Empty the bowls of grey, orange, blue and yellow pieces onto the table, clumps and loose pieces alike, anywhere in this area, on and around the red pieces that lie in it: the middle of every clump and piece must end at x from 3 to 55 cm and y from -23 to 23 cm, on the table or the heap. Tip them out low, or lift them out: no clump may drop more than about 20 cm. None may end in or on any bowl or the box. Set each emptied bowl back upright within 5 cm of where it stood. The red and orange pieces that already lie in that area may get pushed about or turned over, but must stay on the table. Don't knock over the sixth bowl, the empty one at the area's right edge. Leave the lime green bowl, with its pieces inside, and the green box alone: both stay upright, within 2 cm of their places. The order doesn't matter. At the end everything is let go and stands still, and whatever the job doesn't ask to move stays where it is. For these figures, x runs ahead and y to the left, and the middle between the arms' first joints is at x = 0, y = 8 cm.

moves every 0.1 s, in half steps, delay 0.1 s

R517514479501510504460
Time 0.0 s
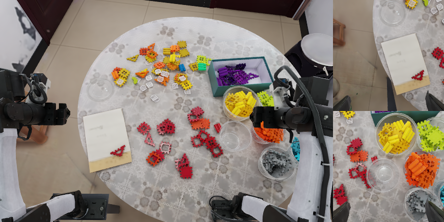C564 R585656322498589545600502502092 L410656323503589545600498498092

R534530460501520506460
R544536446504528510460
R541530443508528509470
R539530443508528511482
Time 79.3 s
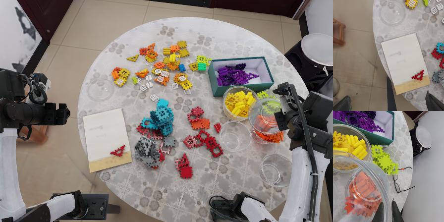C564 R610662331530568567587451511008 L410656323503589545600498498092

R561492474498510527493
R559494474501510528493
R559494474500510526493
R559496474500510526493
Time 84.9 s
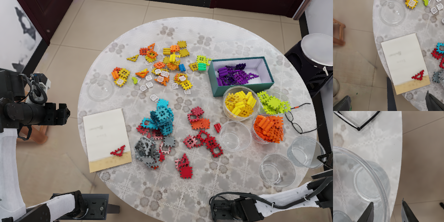C564 R667715300490590542585529457032 L410656323503589545600498498092

R504494501
R502484500501498496500
R498474500501498494500
R499450496504500485500
R503432491505502481500
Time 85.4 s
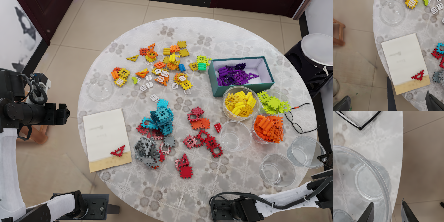C564 R666713300491590542585529457032 L410656323503589545600498498092

R484430515507486483500
R466442538508468489500
R453462560509458492483
R456468578512450488483
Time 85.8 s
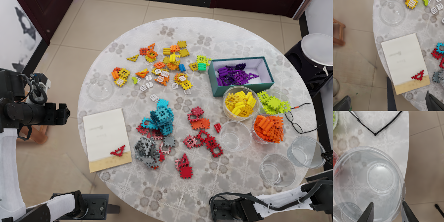C564 R662704302493589544589526462028 L410656323503589545600498498092

R469470570512458486492
R468472566512458486500
R466474568512458486500
R470476564512462488500
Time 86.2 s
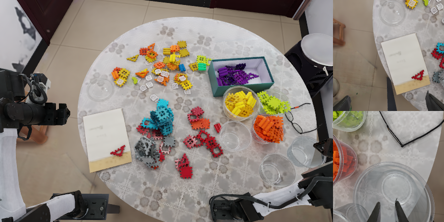C564 R655701312485588546595525483016 L410656323503589545600498498092

R466480568512460488500
R463486571512458488500
R468490564511462490500
R464500567511460492500
